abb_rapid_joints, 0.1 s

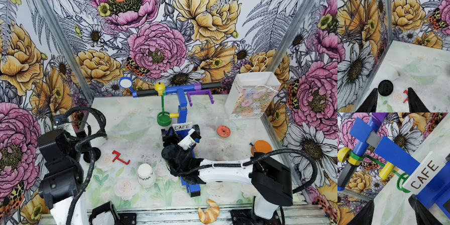R joints 66 102 60 22 65 71, 317 29 202, 99 -1 -15, -12 -61 -79, 58. L joints 24 42 63 -46 5 3, 237 395 331, 86 28 -42, 31 -95 -1, 44. Camera -109 72 860, 64 -2 -77, -3 -100 0
T_ROB_R: MoveAbsJ [65.5,102.2,60.0,22.1,65.2,70.8], vmax, fine, tool0;
T_ROB_R: g_MoveTo 58.4;
T_ROB_L: MoveAbsJ [24.5,42.1,62.7,-45.7,5.1,2.8], vmax, fine, tool0;
T_ROB_L: g_MoveTo 44.2;

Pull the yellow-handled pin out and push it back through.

T_ROB_R: MoveAbsJ [65.8,105.6,63.5,30.7,72.3,77.0], vmax, fine, tool0;
T_ROB_R: g_MoveTo 57.5;
T_ROB_L: g_MoveTo 44.0;
